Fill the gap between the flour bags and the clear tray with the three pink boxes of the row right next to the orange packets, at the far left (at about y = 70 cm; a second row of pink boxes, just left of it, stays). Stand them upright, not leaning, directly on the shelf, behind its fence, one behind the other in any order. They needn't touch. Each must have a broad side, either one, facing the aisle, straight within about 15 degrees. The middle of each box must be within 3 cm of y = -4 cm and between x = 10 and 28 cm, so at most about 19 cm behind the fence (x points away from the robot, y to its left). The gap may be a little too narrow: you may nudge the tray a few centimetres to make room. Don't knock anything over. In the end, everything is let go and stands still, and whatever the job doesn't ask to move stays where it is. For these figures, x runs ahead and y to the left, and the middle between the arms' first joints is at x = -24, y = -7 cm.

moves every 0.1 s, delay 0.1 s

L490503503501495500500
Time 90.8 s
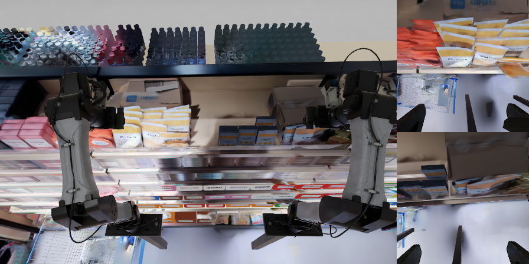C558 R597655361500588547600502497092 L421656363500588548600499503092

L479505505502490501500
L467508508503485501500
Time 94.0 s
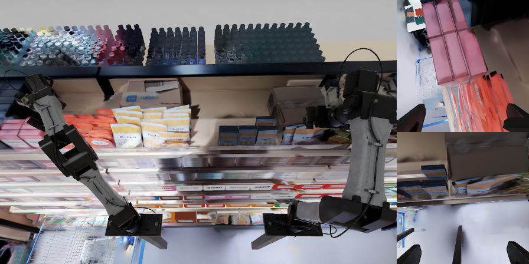C558 R597655361500588547600502497092 L335684385436575514523502597092

L473499497501487505500
L475496498502489505500
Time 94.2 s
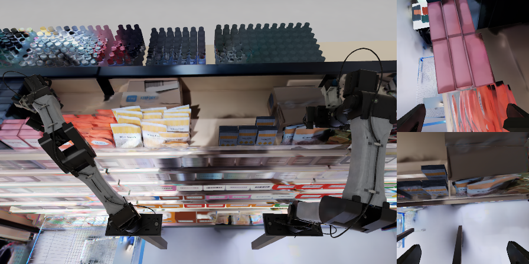C558 R597655361500588547600502497092 L331687385434575509517502599092

L475497499502489506500
L477500497501490505500
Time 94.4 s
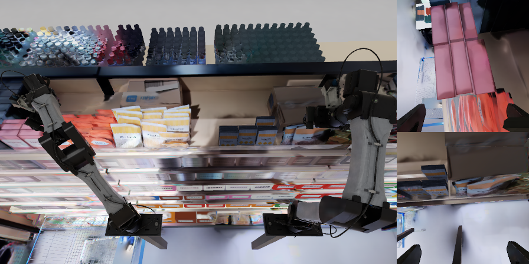C558 R597655361500588547600502497092 L328687385433574507513502599092

L480500497500491504500
L482498497501492504500
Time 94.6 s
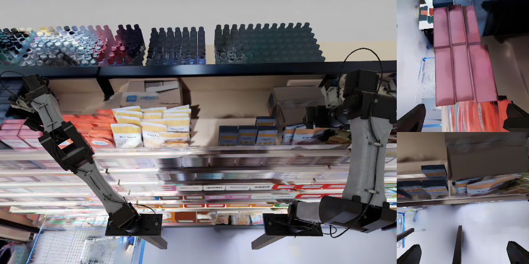C558 R597655361500588547600502497092 L326689385432573505509502600092

L483496497501493504500
L484496496501493504500
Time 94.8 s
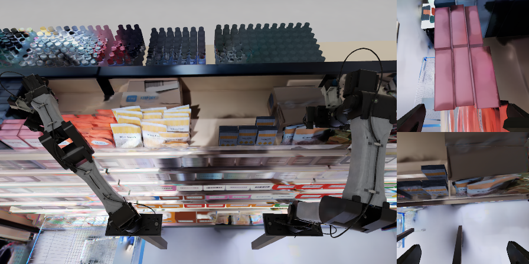C558 R597655361500588547600502497092 L324689386432573503506502600092

L484497497501493504500
L485497497500494503500
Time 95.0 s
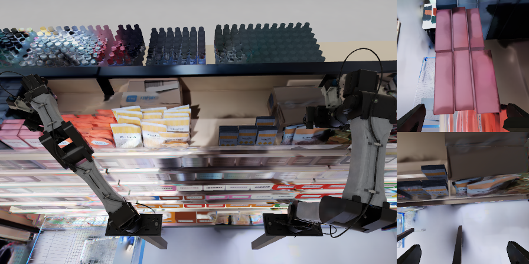C558 R597655361500588547600502497092 L323690386431572502504502600092

L488497497500495503500
L490495497501496503500
